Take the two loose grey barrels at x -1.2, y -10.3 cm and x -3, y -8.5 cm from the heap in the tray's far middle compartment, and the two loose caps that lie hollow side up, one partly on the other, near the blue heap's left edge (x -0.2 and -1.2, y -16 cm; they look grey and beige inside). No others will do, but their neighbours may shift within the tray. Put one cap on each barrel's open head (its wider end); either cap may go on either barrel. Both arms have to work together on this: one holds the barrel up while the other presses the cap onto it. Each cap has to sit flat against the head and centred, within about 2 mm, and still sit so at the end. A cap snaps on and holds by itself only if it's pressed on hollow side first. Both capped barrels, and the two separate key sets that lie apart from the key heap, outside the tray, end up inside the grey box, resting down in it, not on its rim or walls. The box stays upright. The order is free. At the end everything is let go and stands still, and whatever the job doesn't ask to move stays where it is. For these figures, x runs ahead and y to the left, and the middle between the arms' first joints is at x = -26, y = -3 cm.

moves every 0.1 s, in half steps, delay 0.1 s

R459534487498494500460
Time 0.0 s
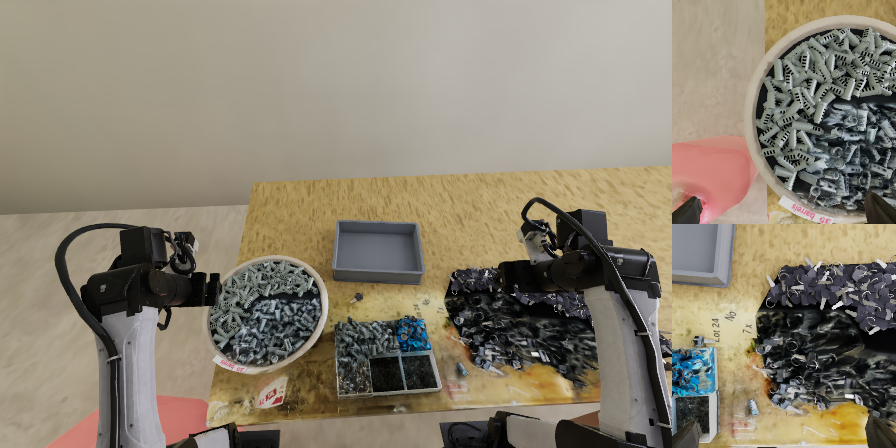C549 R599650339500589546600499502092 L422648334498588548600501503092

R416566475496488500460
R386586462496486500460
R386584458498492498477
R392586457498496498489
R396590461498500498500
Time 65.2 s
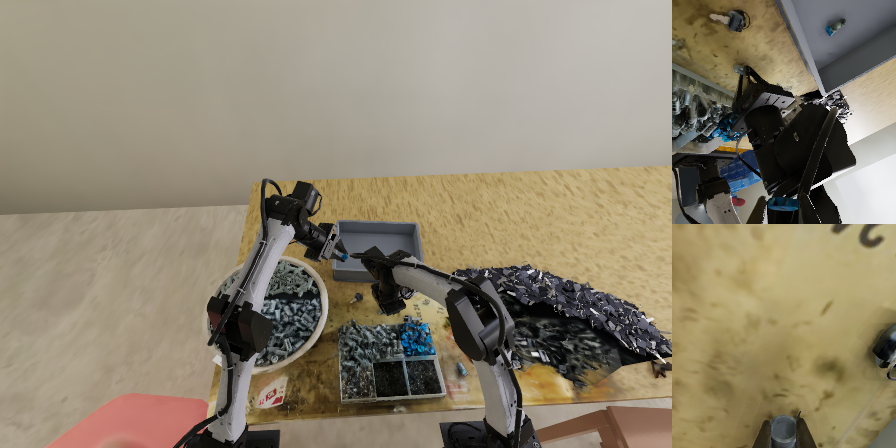C549 R535722356502600499541498409018 L503666368566575501541463583016

R500502502500504500505
hold
hold
hold
R494500499
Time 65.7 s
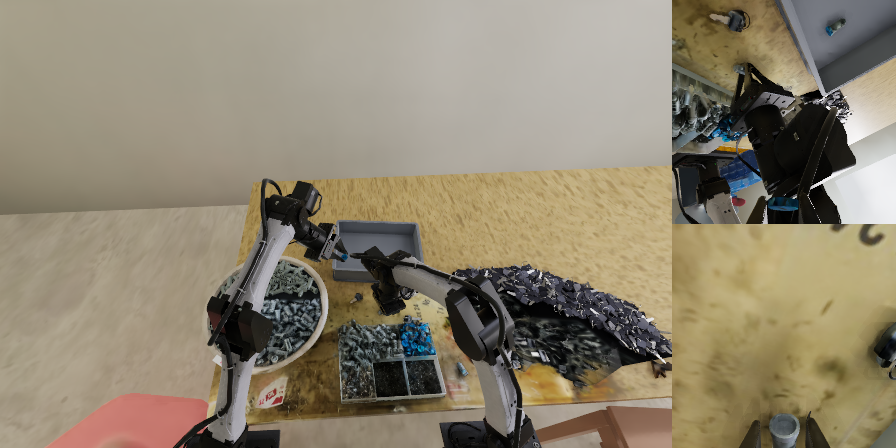C549 R535723356502600499539498408024 L503666368566575501541463583016

R488500497
R486498497
R480496496500498502500
R475494494
R471494492
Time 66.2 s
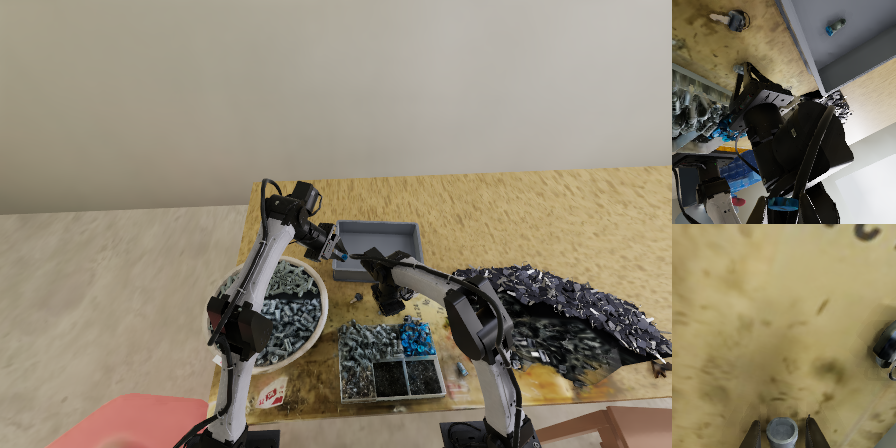C549 R534723355503600499538498408023 L503666368566575501541463583016

R474494496
R480494500
R484494501
R486494503
R486494501
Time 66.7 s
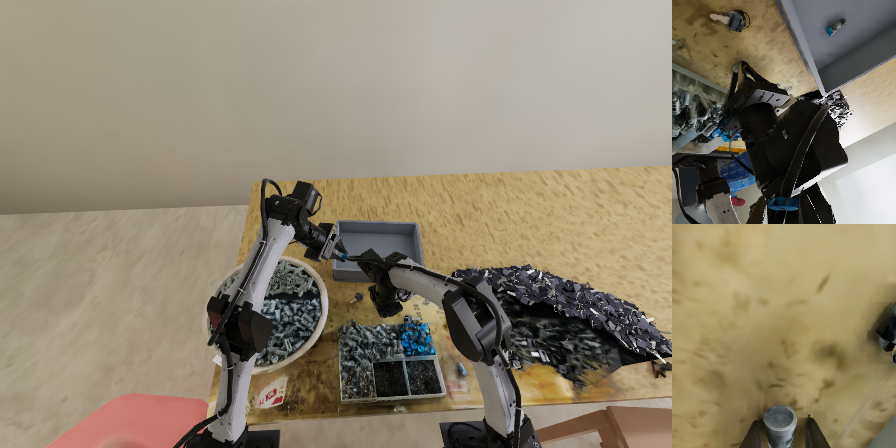C549 R532723355502600499538498408023 L503666368566575501541463583016

R488494503
R492494503
R496494504
R498496502
R500496502
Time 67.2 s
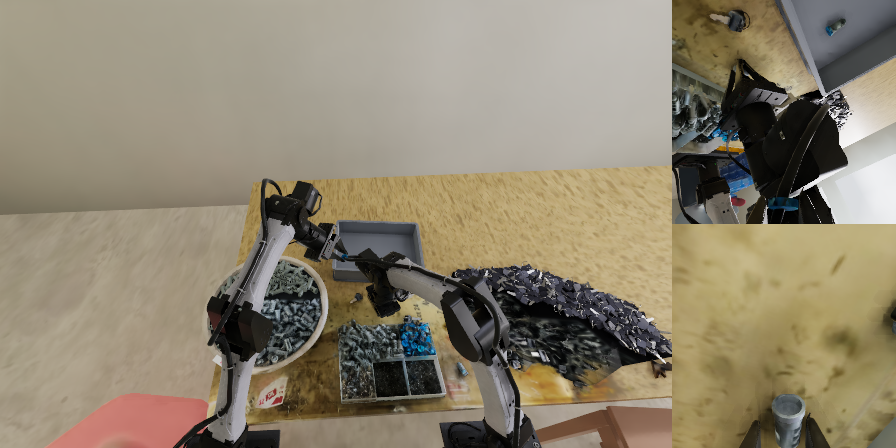C549 R530723355501600499539499408023 L503666368566575501541463583016

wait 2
R500498500500500502495
R502498500500500500495
R502498500500500500492
R502498500500500500492
R502498500500500500493
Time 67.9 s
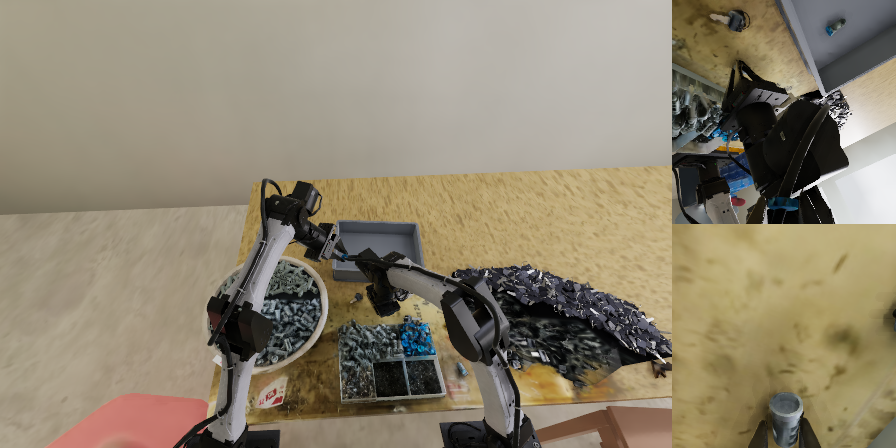C549 R530723355501600499539499408014 L503666368566575501541463583016

R502498500500500500495
R502498500500500500495
R502498500500500500495
R500498500500500500506
hold
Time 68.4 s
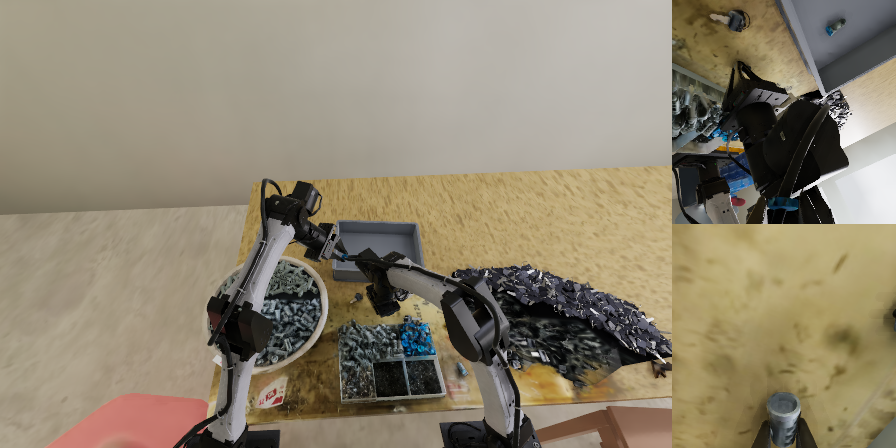C549 R530723355501600499539499408013 L503666368566575501541463583016

hold
hold
R502476502
R502454502
R497442512509486511500
R494438521518472523500
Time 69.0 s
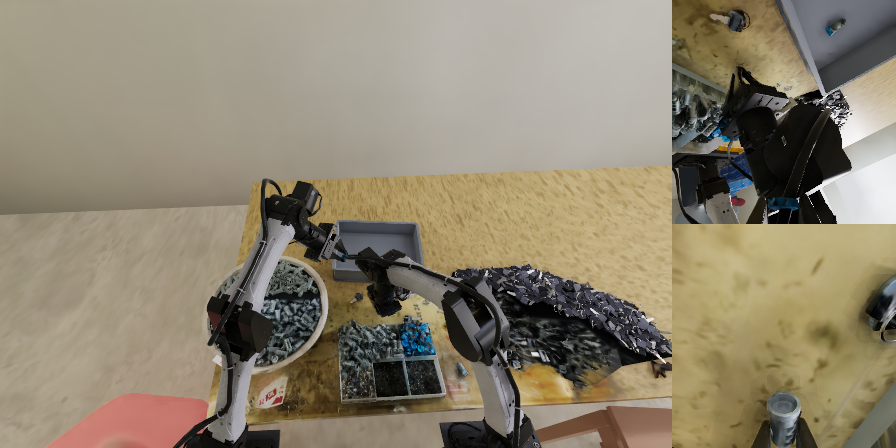C549 R531720354502600497540496408013 L503666368566575501541463583016

R494440519527452534500
R499444516529438540500
R503456510535428535500
R501464506541420531500
R498466500546416526500
